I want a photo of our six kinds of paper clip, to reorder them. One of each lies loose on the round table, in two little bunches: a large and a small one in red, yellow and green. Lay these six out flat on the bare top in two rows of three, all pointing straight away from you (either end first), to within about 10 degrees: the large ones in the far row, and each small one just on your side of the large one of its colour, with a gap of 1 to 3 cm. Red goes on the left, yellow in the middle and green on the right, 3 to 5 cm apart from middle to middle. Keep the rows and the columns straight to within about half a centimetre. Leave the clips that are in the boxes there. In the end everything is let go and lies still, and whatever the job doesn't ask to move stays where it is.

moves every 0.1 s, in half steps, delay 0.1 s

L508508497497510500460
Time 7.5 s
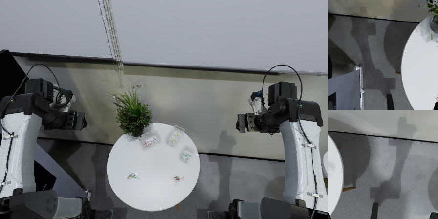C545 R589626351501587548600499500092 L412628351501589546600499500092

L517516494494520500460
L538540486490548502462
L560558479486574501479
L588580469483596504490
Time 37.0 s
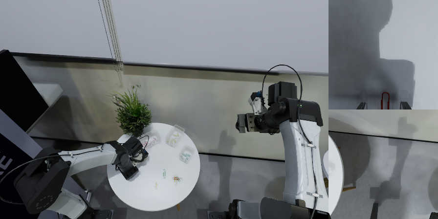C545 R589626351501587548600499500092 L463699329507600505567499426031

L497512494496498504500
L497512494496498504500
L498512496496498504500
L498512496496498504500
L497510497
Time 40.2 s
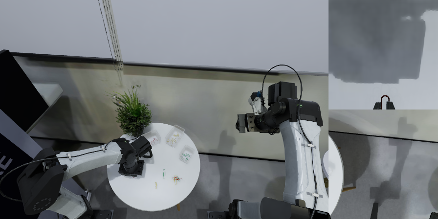C545 R589626351501587548600499500092 L469690326501600506600500491007

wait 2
L530498484500496500500
L564496469500490500500
L587520458500482500500
L588552453497474503500
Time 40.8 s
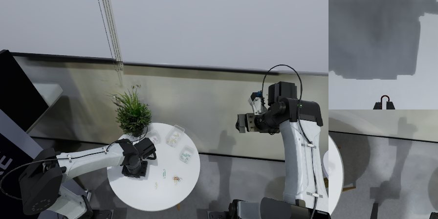C545 R589626351501588548600499500092 L478688323503600508599498489007

L551568462495476506500
L524562476497480506500
L504546487499484504500
L492544485497490506500
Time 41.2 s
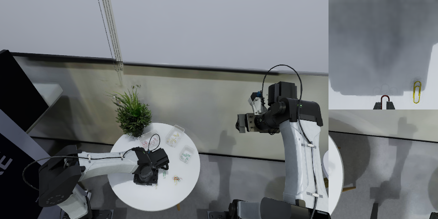C545 R589626351501588548600499500092 L487695319503600508600497497007

L485540484495494509500
L479536484495496512500
L481534485495498512500
L481532485496498510500
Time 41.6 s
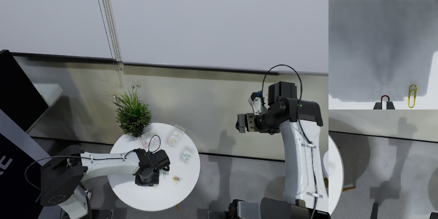C545 R589626351501588548600499500092 L487696319504600509600496499007

L481530485495498509500
L481530485495498509500
L484524488495498509500
L493514493
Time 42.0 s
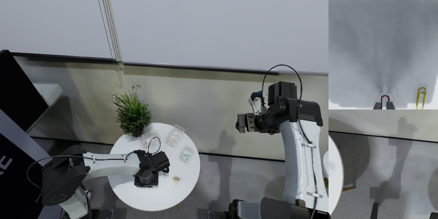C545 R589626351501588548600499500092 L485699317500600507600500500007

L497506497
hold
hold
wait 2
L506488503503500497522
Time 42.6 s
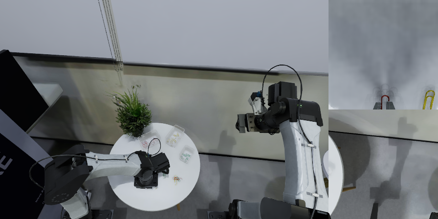C545 R589626351501588548600499500092 L485699317499600506600501500007

L510474507503500494522
L523450510504524496512
L537426512504546496500
L575414522504590493500
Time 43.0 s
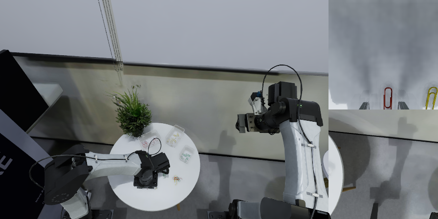C545 R589626351501588548600499500092 L485696317497600505600503494028

L599418528501624493500
L615446529500648494500
L617476526497660497500
L616488522497666497500
